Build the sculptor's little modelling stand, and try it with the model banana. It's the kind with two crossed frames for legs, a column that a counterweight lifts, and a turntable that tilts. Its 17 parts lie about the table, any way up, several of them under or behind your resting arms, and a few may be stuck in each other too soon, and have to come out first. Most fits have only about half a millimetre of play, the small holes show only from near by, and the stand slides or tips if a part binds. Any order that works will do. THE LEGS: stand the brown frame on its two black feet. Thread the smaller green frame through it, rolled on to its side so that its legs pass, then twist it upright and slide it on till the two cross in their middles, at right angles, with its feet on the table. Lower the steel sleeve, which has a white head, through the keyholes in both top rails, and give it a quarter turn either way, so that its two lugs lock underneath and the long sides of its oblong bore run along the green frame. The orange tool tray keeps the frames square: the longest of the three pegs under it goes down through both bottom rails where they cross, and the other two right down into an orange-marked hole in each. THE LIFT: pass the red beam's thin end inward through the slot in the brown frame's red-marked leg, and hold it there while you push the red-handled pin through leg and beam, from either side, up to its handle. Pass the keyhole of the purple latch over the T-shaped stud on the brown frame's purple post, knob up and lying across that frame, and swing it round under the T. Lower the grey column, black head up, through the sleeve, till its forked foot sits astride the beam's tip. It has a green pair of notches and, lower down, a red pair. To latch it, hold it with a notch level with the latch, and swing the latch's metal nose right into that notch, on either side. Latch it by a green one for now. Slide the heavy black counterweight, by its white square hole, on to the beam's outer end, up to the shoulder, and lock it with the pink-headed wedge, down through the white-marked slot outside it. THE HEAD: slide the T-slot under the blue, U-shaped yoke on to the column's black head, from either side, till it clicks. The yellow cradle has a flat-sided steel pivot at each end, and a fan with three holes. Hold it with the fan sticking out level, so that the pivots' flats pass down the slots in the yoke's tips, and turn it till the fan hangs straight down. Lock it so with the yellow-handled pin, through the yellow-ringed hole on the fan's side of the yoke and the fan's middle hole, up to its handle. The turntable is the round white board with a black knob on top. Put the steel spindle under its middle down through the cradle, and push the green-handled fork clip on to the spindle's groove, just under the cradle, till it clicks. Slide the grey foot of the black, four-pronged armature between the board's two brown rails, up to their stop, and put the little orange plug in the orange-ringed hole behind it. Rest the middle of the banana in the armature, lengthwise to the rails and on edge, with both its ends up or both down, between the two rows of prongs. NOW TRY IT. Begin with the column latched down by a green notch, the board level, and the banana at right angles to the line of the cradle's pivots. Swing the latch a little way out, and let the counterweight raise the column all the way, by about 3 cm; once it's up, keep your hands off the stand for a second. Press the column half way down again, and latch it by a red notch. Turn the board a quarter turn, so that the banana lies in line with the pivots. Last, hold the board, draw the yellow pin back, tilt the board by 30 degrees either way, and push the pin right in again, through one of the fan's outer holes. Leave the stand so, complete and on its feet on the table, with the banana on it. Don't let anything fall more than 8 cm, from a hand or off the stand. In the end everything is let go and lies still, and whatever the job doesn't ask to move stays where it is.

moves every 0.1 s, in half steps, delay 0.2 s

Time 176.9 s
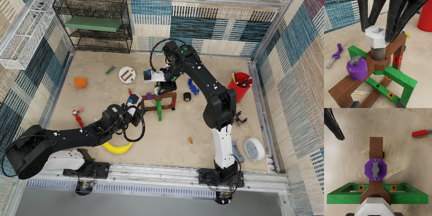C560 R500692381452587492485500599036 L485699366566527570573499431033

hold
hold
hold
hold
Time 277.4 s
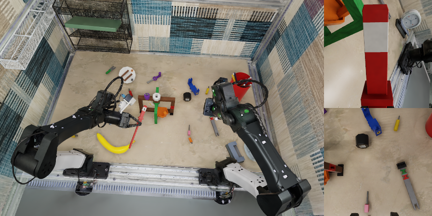C560 R555679357495578562599513492028 L480706345591542497536419454014

R513528489491492489500
R451530494484488501500
R442532497482490505500
R440528499483500509500
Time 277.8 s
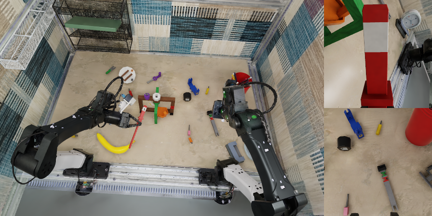C560 R565679355503576565599505490028 L480706345591542497536419454014

R438522501485508511500
R424514500485508515500
R422516502483510517500
R424518504483512517500
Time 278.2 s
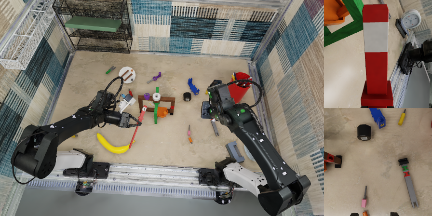C560 R550683355493581558599510498028 L480706345591542497536419454014

R420518502483510517500
R442516503487510513500
R438514505489510513500
R430514506487508515500
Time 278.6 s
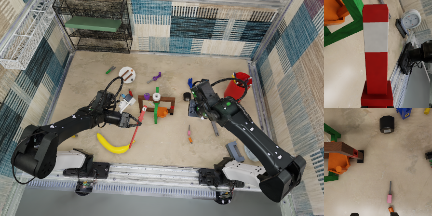C560 R537684356486584552598518496028 L480706345591542497536419454014

R412514507485506517500
R432516505487506513500
R430516504487504515500
R424516502487504517500
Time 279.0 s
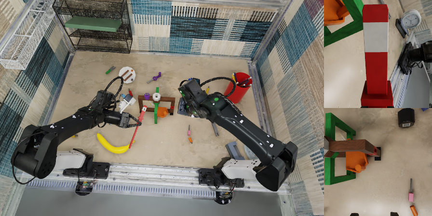C560 R526685357481585549597525493028 L480706345591542497536419454014

R408516503485502519500
R428518502487502515500
R428518502485504515500
R422516500485504515500
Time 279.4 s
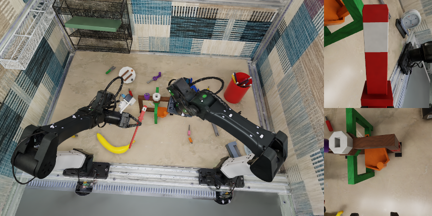C560 R515686357475585545594533491028 L480706345591542497536419454014

R410518501485502517500
R426520500485500513500
R440520499487502511500
R446516500489502509500
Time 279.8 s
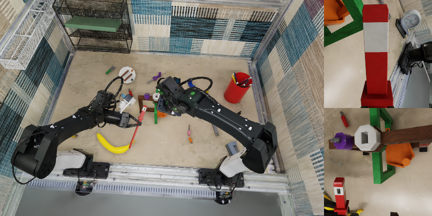C560 R503686358468585542591540489028 L480706345591542497536419454014

R446518498489500509500
R452520498489500507500
R462522497488500505500
R468520497490500503500
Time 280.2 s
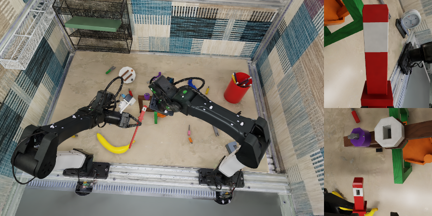C560 R496687359463584539588545487028 L480706345591542497536419454014

R470520496492500503500
R472520496492498503500
R472522496492498501500
R472520498492498501500
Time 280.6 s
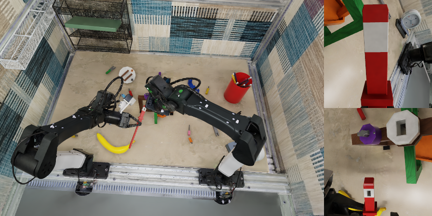C560 R492687359461584538587547485028 L480706345591542497536419454014

R478520498492498501500
R484520495494498498500
R490522495494498496500
R492522495494498496500
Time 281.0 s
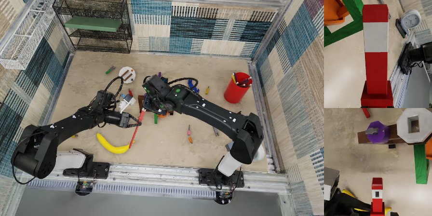C560 R489687359459583537586549485028 L480706345591542497536419454014

R492522497494498496500
R492522497494498496500
R494520496496498496500
R498512496
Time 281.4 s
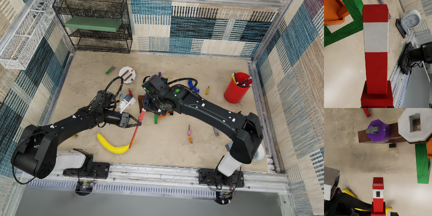C560 R488688359459584536586549484028 L480706345591542497536419454014

R500502496
hold
hold
R494516506
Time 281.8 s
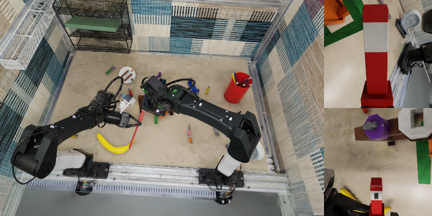C560 R487689359460585534586548484028 L480706345591542497536419454014

R489528511
R487534513
R489538513
R493538511500500496500
R495534510
R499532508
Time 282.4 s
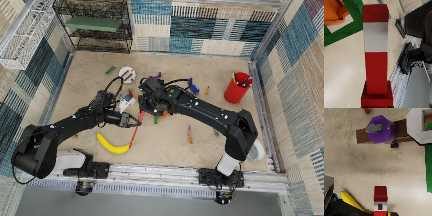C560 R485692360459584535586548485028 L480706345591542497536419454014

R501530508
R503530508
R501532508
R503532508
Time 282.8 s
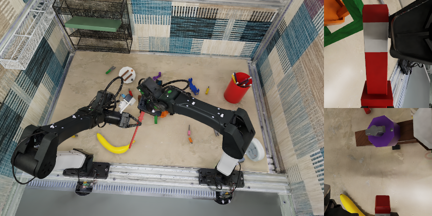C560 R483695362459584535586548485028 L480706345591542497536419454014

R504530506
R504528506 L502496498
R506526504 L504496496
R506526506 L504496496
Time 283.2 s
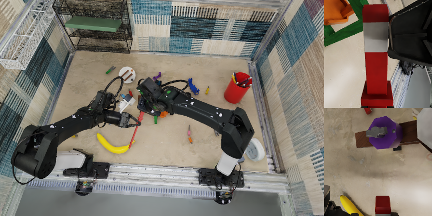C560 R483696362459584535586549485028 L480707345590543498538419455014

R506526504 L502496498
R506526504 L502496498
R506524504 L502494498
R508522503498500494500 L504494496
R508520499498500494500 L504492498504504496490
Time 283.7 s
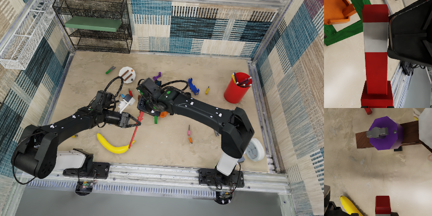C560 R482696362458584535586549485028 L480707345590544499539419456013

R508516497498500494500 L506490498504506496490
R510514499498502494500 L506488498504506496490
R510512499498502494500 L506486500506506496490
R510510499 L506484500506506496490
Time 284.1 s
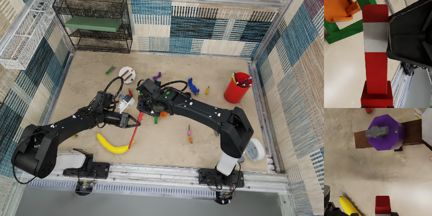C560 R482697362458584535586549486028 L479708345589545499540419457013

R510508499 L506484500506506496490
R508508499 L506484500506504496490
R508508501 L506484502506504496490
R508508501 L506484502506504494490
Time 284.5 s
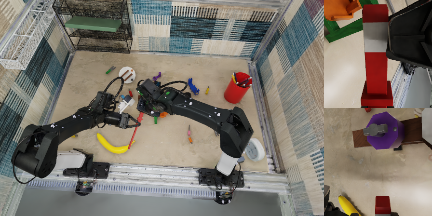C560 R482698362458584534586549486028 L479708345589545498540419458013

R508508501 L506484502506504494490
R508506501 L506486502506504494490
R508506501 L506486502506504494490
R508506501 L506486502506504494490
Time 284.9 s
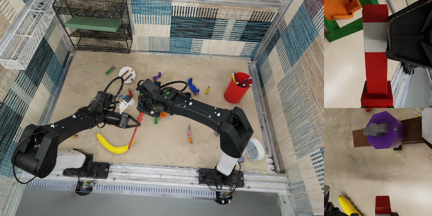C560 R482698362458584534586549486028 L479708345589545498540419458013

R508508501 L506486502506504496490
R506510502498502498500 L506486502506504496490
R502514504496500500500 L506486502506504496490
R502520504 L506488502507504493490
R504526506494500502500 L506488502507504493490
R504526506 L504488502508504495490
R492496505499498508500 L485530507489486513490
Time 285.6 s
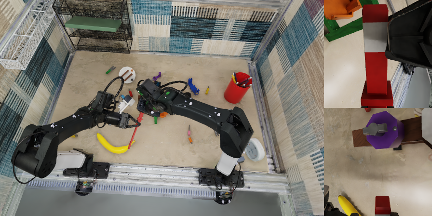C560 R483700362459585534587547485028 L481705345591541496535419453013

R492480501501498510500 L476550506480480520490
R494480500501498508500 L478550506480482520490
R496480498499500508500 L480550504481482520490
R496478500501500508500 L482546505483484519490
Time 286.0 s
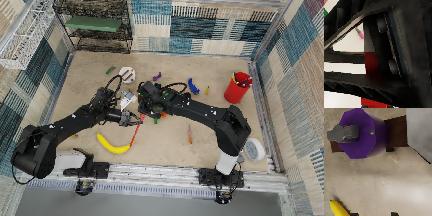C560 R483704363460586532587547484029 L483700344594535493526420446013

R496476500500500506500 L482542505483484519490
R496476500502500506500 L485538507487486519490
R498476500502500506500 L489534507489488517490
R498476502502500506500 L491528507493490515490
